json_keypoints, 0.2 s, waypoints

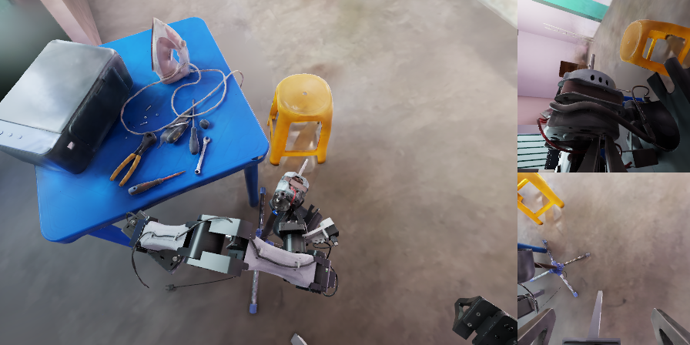R 271 -358 299, 46 0 -89, -1 -100 0, 92. L 304 27 76, 81 53 -25, -6 -35 -93, 6. Camera 88 -12 803, 32 23 -92, 60 -80 0
{"right": {"points": [216.6, -357.6, 406.1, 271.6, -301.8, 299.4, 270.9, -413.8, 299.2]}, "left": {"points": [206.8, -36.4, 106.4, 303.2, 22.3, 63.5, 304.8, 31.6, 88.1]}}

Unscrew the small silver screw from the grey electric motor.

{"left": {"points": [209.6, -36.6, 111.5, 306.7, 19.2, 67.3, 305.5, 30.7, 83.6]}}
